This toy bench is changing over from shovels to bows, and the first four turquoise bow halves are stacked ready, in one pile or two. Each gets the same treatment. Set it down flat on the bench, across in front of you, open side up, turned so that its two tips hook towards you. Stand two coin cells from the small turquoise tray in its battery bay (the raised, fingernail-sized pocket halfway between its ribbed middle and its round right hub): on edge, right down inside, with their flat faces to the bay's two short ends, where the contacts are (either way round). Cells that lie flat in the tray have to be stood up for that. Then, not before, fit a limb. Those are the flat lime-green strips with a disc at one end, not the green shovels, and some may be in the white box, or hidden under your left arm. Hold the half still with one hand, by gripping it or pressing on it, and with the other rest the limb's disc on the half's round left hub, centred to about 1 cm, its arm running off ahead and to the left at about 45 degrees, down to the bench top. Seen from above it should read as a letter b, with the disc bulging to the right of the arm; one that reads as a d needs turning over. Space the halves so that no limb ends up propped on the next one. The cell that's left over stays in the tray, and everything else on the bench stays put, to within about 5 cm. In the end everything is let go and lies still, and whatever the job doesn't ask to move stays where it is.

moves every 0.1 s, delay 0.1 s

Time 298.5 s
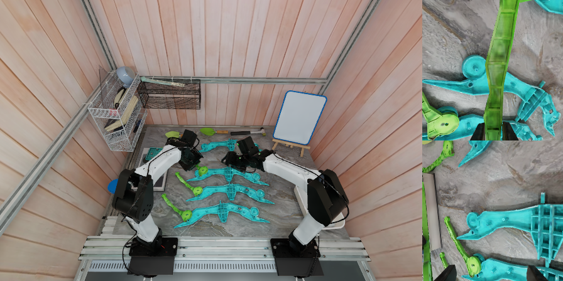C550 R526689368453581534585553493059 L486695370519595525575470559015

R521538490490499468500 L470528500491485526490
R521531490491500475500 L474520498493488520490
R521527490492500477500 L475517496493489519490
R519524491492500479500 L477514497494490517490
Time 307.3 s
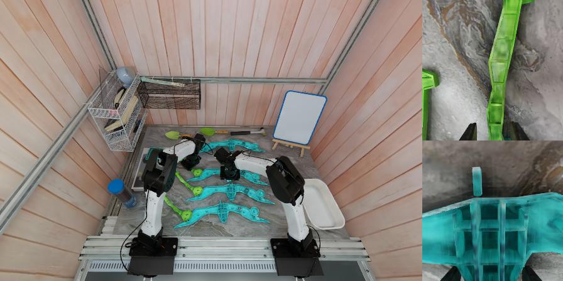C550 R531719365503598518600499493063 L475716381480597510565505576029

L494456500500508500491
L488468500498516501491
R499499500 L483478502497522502495
L482482506497525502500
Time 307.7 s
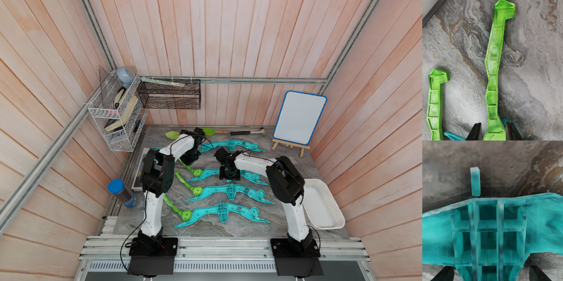C550 R531719365503598518600499493064 L473709381480597510572508569021

R499494499 L483482509498527502500
R499490498 L485482511499529501500
R499485497 L486483511499530501500
R498481497 L486483512499530501500
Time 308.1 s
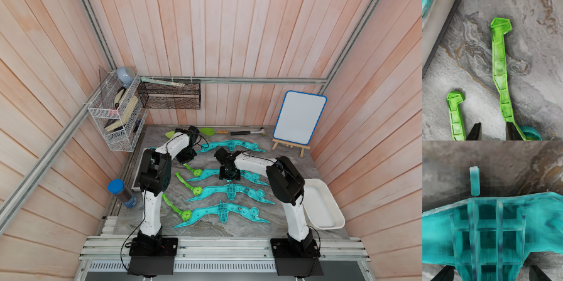C550 R532719364503598518600498493064 L468708383480597510584513552021

R497468498 L488482513500528501500
R497458500 L489482513501525500500
R496451502 L491484512501522500500
R500463516502500501500 L491486511500522500500
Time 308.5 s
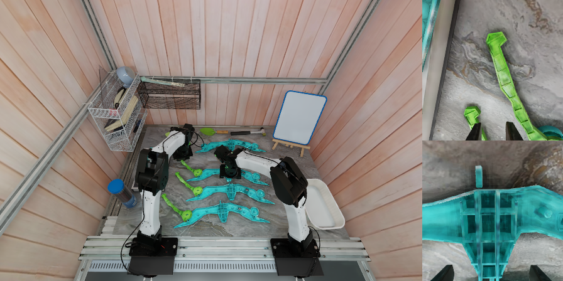C550 R531709364502598519600499493064 L463707385481598511595516527021

R504479528503499500500 L491486512501522500500
R508493534502498499500 L492487511500520500500
R511503541503498498500 L491489510500520501500
R512510544502497497500 L491489511500521501500
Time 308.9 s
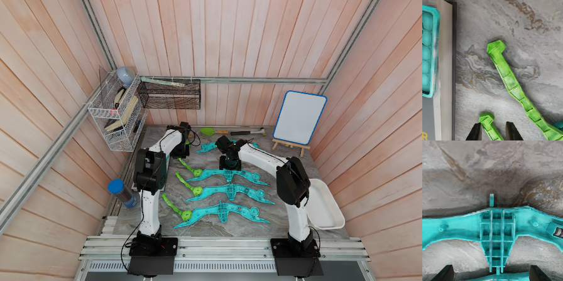C550 R531701371499597524600502494064 L461705388482598513598517511021

R509512541502497497500 L491492510499520501500
R506510544503496498500 L490493510499520501500
R506508545504496498500 L490494510499520501500
R506508543504496498500 L491496509498520501500
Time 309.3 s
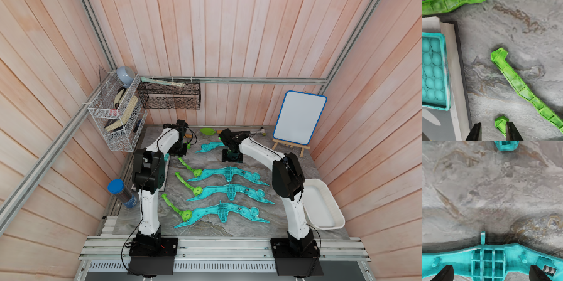C550 R534702386499596528600502496064 L457704390483597515598519490021

R508509544504497498500 L491496509498520501500
R508510545504496498500 L490495510498521501500
R507510543504497498500 L491495509498519500500
R509511544503497498500 L490495509498520500500
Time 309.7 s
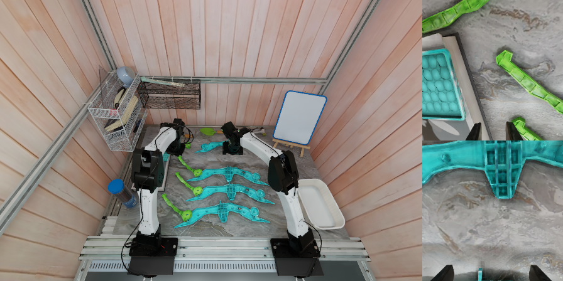C550 R536702398499594533600502498064 L454704392483598515595520474021

R509511544503496497500 L490495509498520500500
R508511542503496498500 L491496509498520501500
R508513525500497497500 L490495510498522501500
R506515510498498497500 L489495510498525501500
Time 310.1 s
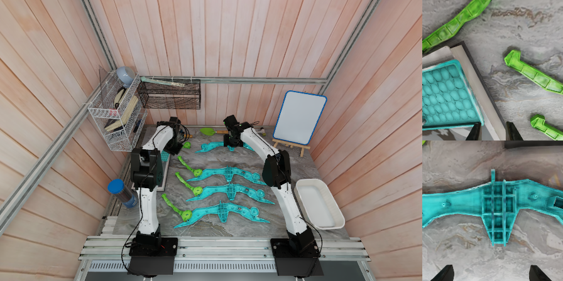C550 R538701413498592540600502501064 L450703394484598515587521455021

R504515501497499498500 L487495511497527501500
R503514501 L486495511497528501500
R502513502 L486495511497529501500
R502513502 L487496510496530501500
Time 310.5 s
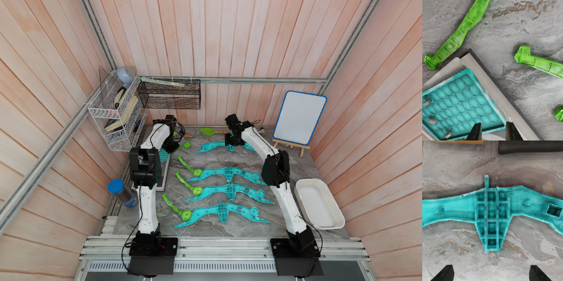C550 R540702413499592539600500501064 L445703397485598515573521435021

R501513501 L487495510496530501500
R500511501 L487496510496530501500
R499505501 L487496509496530501500
R499501502 L487496508496530501500
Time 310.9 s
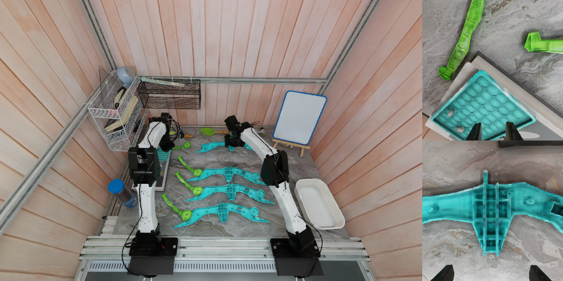C550 R540705413500593537600499502064 L441702400486598515555520419021

R499499502 L487496508496530501500
R498498502 L487496508496530500500
R498498501 L488496508495530500500
R498498501 L488497508495530500500
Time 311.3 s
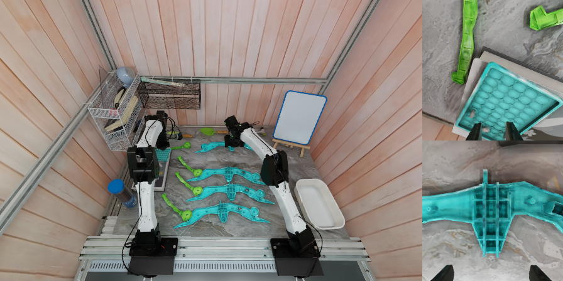C550 R540705413500593537600499502064 L435701404488598515528518406021

R499498501 L488497506495530500500
R499498501 L489498504495529500500
L493498501496522500500
L495501500497516499500
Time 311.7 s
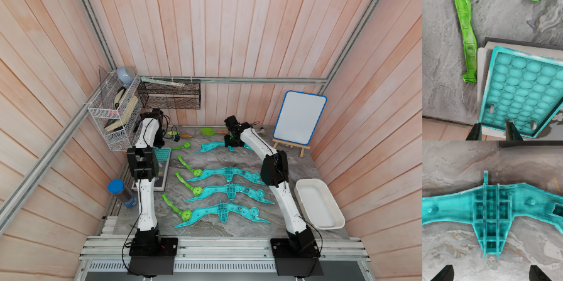C550 R539705413500593538600499502064 L430701407488598514503515401021

L497504499497512498500
L497505501498509498500
L496506502499507498500
L495506501499506498500
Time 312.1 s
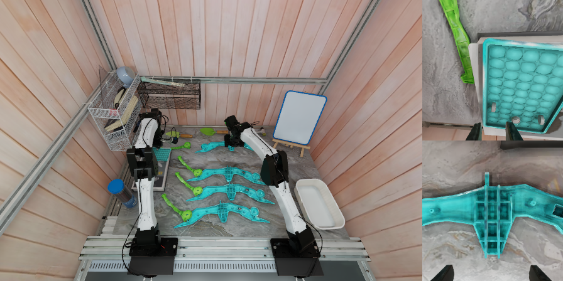C550 R539705414499593538600500502064 L429703407489599512494512401021

L495505502500506498500
L496506503500505498500
L498506503500504497500
L501505502500503497500
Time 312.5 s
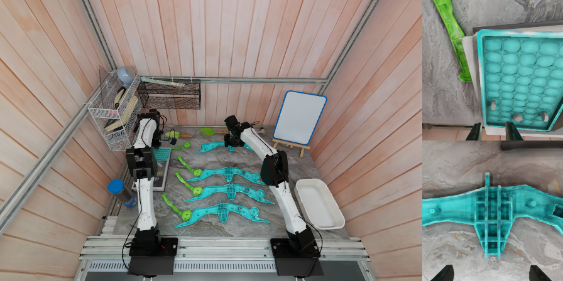C550 R539705414499593538600500502064 L427704407489599512489511401021

L502503502500502497500
L502501502501501497500
L502501502501501497500
L502500502
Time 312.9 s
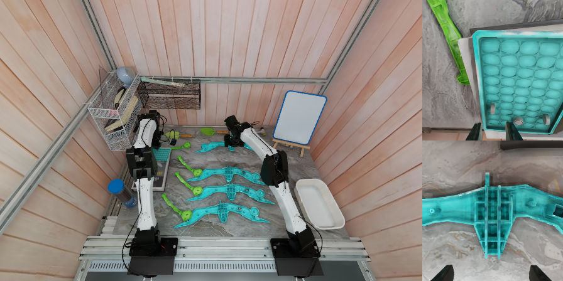C550 R539705414499593538600500502064 L427704407490599512488510401021

hold
hold
hold
hold
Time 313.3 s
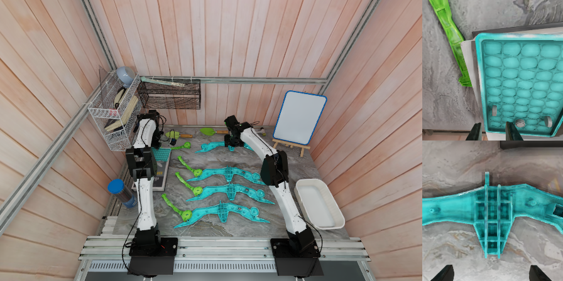C550 R539705413500593538600500502064 L427705407492599512488511401021

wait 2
R500512503 L498503500
R500522506499500500500 L497506500
R499523506 L497506500
R500527506498500500500 L497508499
R500521507 L498507499
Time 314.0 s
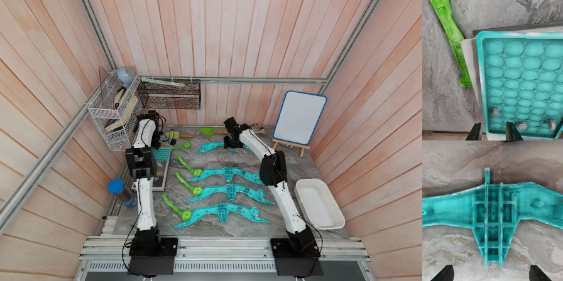C550 R539712414500594534600499502064 L426706408492599513488512401021

R500513510 L498509498
R499507510502501502500 L499507498
R499506510 L499504499
R499506509 L500502500
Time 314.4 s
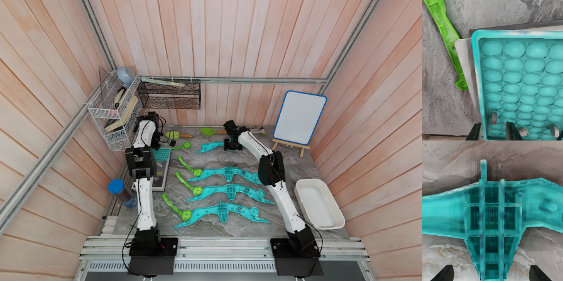C550 R539716415500594534600500501064 L426708408492599512488511401021

R500508507 L500502499
R500508506 L500503498
R500504505 L500504498
R500501505 L500504498
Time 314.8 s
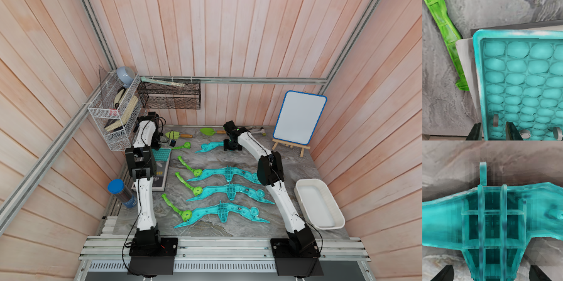C550 R539719416500594534600500501064 L426709408492599512488511401021

R500499505 L499505499
R500499504 L499506498
R500499504 L499504499
R500499504 L500502499
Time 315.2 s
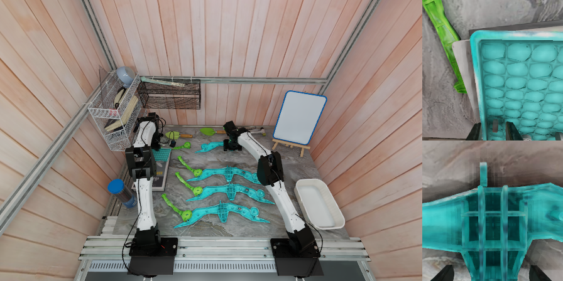C550 R539719416500594534600500501064 L426710408492599512488511401021

R500499503
R500499502 L501501498
L501501498
L501501498
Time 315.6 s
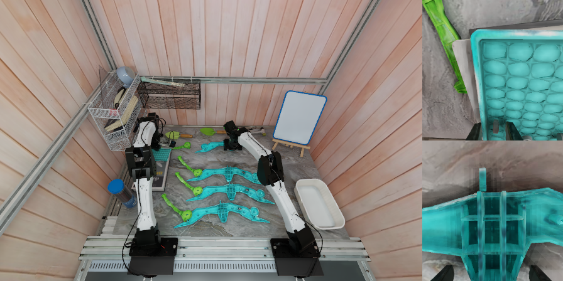C550 R539719417499594535600500501064 L425711408492599512488511401021

hold
hold
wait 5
R500501500500500500460
R500501500500500500460 L500498500
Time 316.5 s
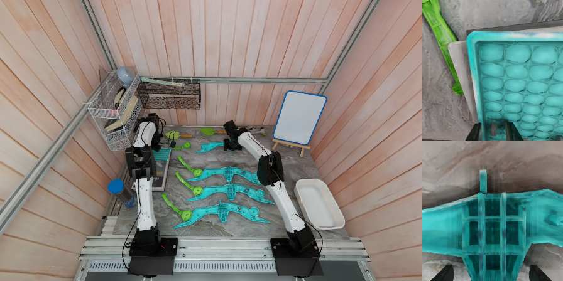C550 R539719417499593536600500501046 L426711408492599512488511401021

R500500500500500500460
R500501500500500500460 L500498499
R500500500500500500460
R500501500500500500460 L500498500
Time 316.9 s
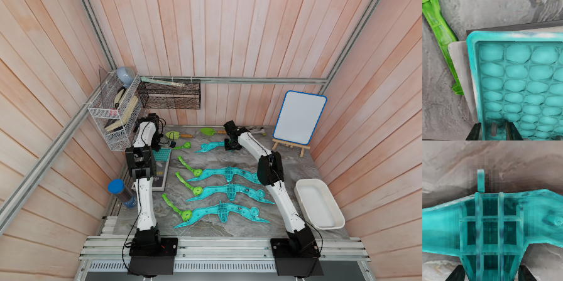C550 R539719417499593536600501501044 L426711408492599512488511401021

hold
hold
hold
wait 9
L500499502
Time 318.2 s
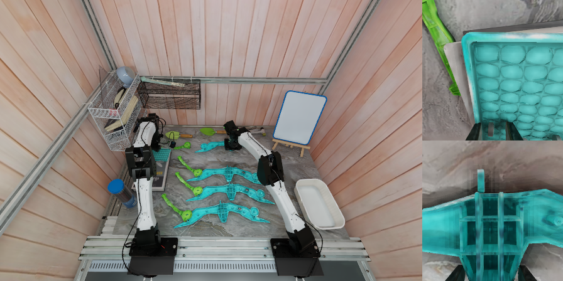C550 R539719418499593536600501501044 L426711407492599511488510401021

L500499502
L500499502
R500489499501500501490 L499499502501501501484
R500478499503500502490 L499499502501501501484
R500467499505500502490 L499499502501501500494
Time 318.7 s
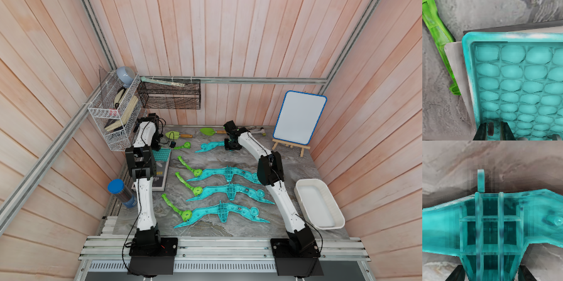C550 R539719418499593536600500501044 L426711407492599511488510401008

R500456499506499503490
R493449489505501503490
R487443480504503503490
R485443478503504502490
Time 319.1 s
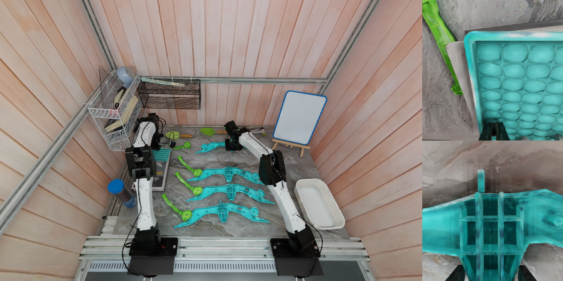C550 R540715415499594535600501500044 L426711408492599512487511401004

R481451469502505501490
R481462462501506499490
R489469468501506499490
R492478470502507499490
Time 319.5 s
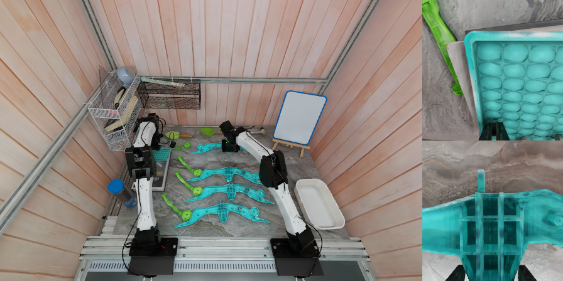C550 R532710404500595532600500498044 L426711408492599512487511401004

R495485472503507499490
R497487475504507499490
R495493486506506500490
R492496496508505502490
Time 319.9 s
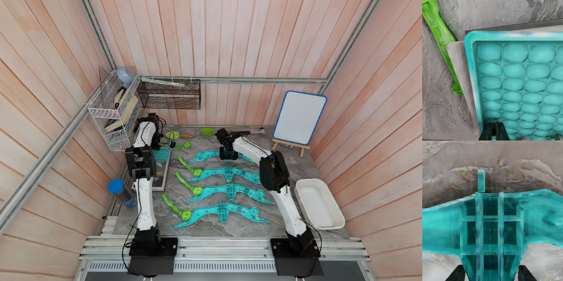C550 R531716393505596527600497494044 L426711408492599512487511401004

R495490503508504503490
R499485505507503501490
R501482503505502500490
R502480502505501499490
